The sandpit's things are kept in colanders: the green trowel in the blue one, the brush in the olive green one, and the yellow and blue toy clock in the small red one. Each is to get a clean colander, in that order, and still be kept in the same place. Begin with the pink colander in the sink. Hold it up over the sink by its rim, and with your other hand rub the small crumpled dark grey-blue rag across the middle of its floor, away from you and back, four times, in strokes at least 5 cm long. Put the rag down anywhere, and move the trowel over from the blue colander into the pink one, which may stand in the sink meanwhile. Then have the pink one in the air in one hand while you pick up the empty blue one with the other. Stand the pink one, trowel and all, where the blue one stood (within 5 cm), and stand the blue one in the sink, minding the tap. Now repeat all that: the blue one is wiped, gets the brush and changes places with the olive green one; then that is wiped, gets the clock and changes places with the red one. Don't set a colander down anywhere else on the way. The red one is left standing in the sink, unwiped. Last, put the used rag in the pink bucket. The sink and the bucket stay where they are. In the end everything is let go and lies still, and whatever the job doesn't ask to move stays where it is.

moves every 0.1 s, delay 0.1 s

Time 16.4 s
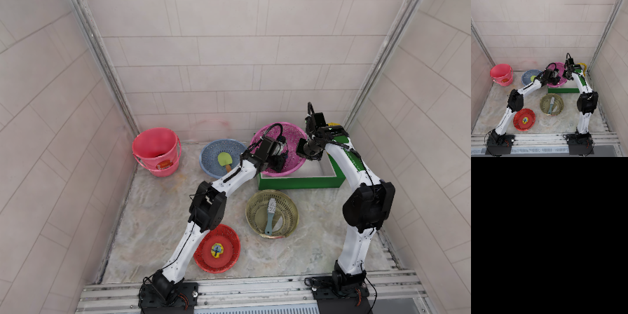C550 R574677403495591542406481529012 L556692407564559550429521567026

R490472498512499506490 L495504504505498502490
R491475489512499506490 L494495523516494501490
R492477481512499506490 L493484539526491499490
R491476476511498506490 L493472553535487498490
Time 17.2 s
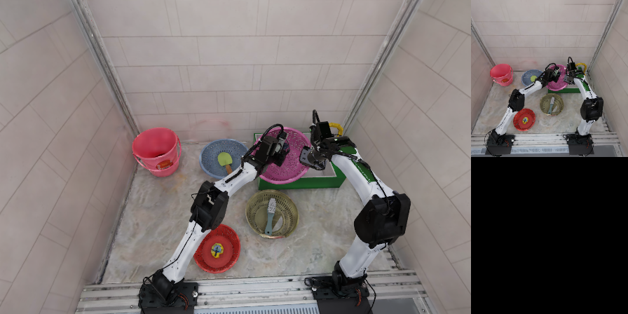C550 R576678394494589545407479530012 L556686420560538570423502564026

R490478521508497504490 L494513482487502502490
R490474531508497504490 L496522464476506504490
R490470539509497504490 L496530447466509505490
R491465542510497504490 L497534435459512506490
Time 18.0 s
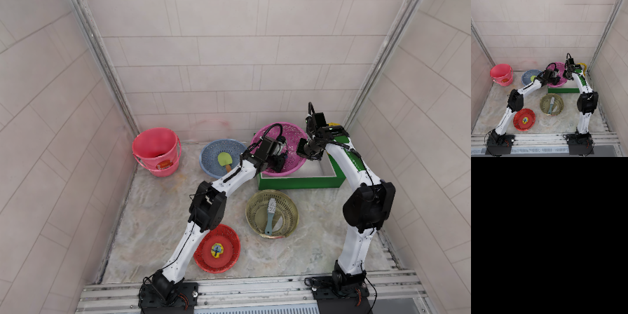C550 R575677403495591542406481529012 L556693408564559550429521567026

R490471498512499506490 L495503504505498502490
R490474489512499506490 L494493523517494501490
R490476481512499506490 L494482539527491500490
R489477476511498506490 L493472553535487498490
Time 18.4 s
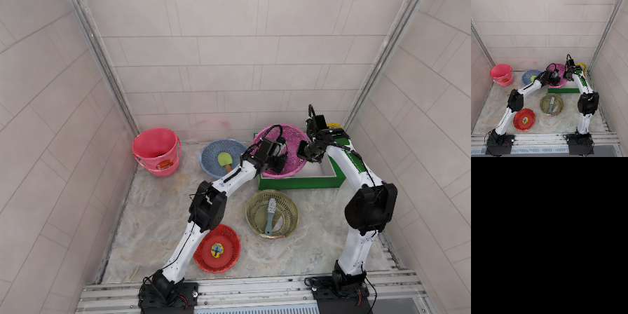C550 R576678401495590542406481530012 L556693409564557552428519567026

R488479482510497506490 L494474549532488498490
R490486490509498505490 L494484541526490498490
R490487503508498504490 L494499521512494500490
R490485511507497504490 L494506504501498502490
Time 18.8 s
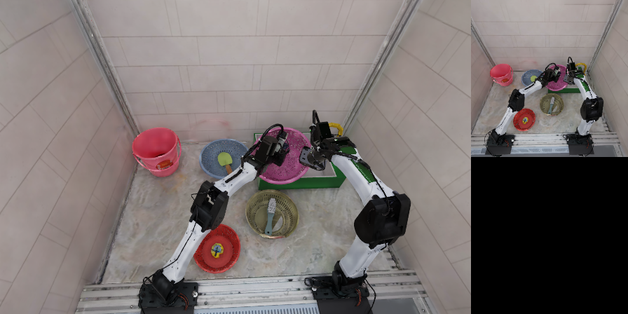C550 R576679393494589545407479530012 L556686420560538570423502564026

R491477522508497504490 L494513481487503503490
R491474531508497504490 L495522463476506504490
R490470539509497504490 L496530447466510505490
R491465541510497504490 L497534436459512506490
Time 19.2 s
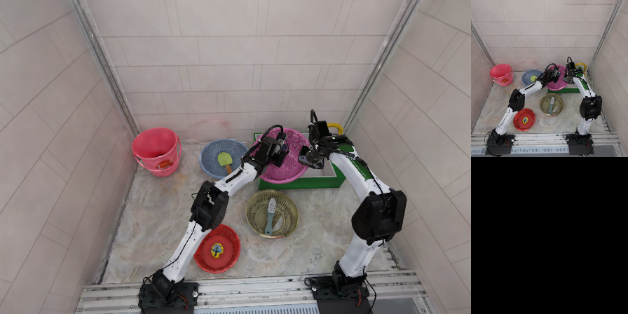C550 R575679397494590543407480530012 L556688418560544567424505565026

R490463533510497504490 L496532440463511506490
R490463526510498505490 L496529446467509505490
R490466512509498505490 L496521465480505504490
R490468504510498506490 L496513481491502503490
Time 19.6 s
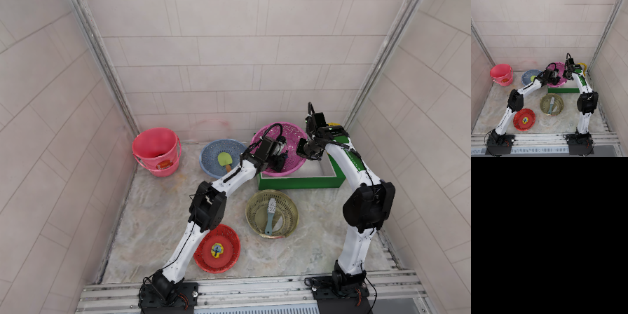C550 R575677403495591542406482529012 L556693408564559550429521567026

R490470498512499506490 L495503504505498502490
R490473489512499506490 L494493523516494501490
R490476481512499506490 L494482539527490500490
R489477475511498506490 L492472553535487498490
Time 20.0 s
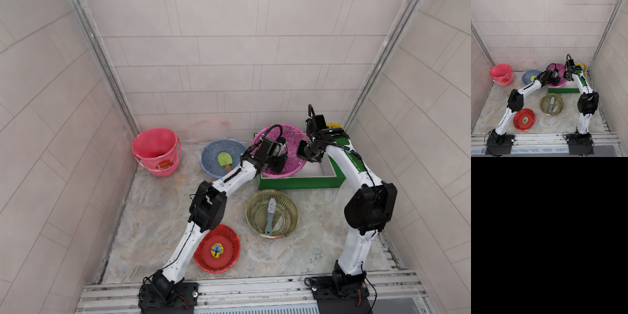C550 R575678401495590542406481530012 L556693409564557552428519567026

R489481482510498506490 L494475548532488498490
R490487490508498505490 L494485541526490499490
R491487504508498504490 L494501520512494501490
R491485511507497504490 L494507504501498502490
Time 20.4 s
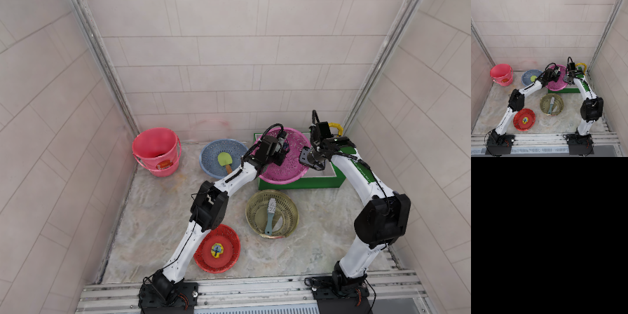C550 R576678393494589545407479530012 L556685420560538571423502564026

R492478522508497504490 L494515481486503503490
R492475531508497504490 L495524463475507504490
R492471539509497504490 L496532447465510505490
R491465541510497504490 L497535435460512506490
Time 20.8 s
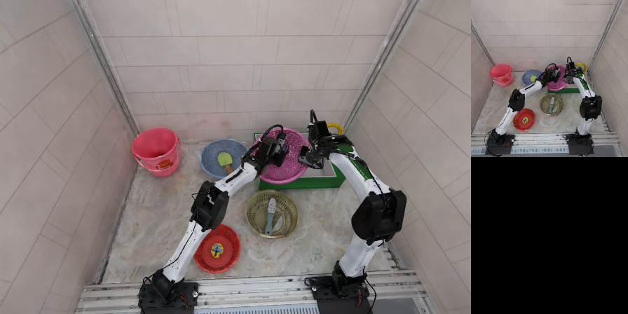C550 R575679396494590543407480530012 L556688418560544567424505565025

R491462533510498505490 L496531440463511505490
R490462526510498505490 L496528445467510505490
R491474509510498506490 L491501466480505504490
R493485496510498506490 L484476483491502503490
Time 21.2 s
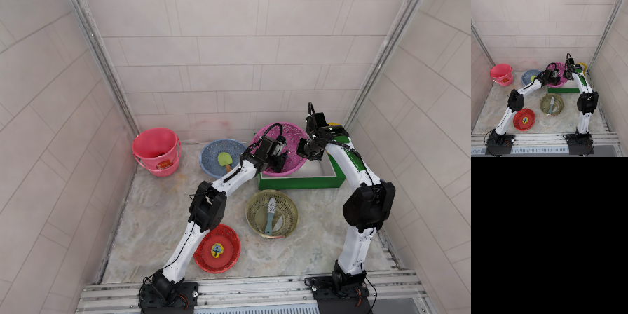C550 R575677403495591542406481529012 L556693407564559549429521567025

R494488492512499506490 L480457494501499502490
R497486489511500504490 L480437503511497499490
R496480497511500503490 L484439504512497498490
R496479503510500503490 L486446504511497497490
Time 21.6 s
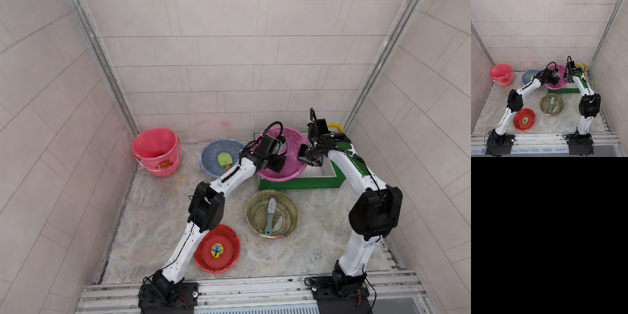C550 R575680398492590543407478528012 L553689404562563546428522566025

R495481506508499503490 L489462502507498498490
R495484504507499502490 L491475501505499499490
R496484503506499502490 L492479501504499499490
R496485502505499502490 L492479501504499499490
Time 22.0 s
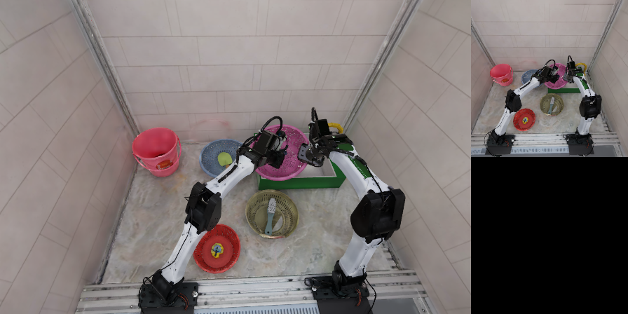C550 R575678399491588546407476527012 L552683405562561550428519567025

R496485502505500502490 L493480501503499498490
R497488501504500501490 L495483500503499498490
R498492501 L498491499
R498497501
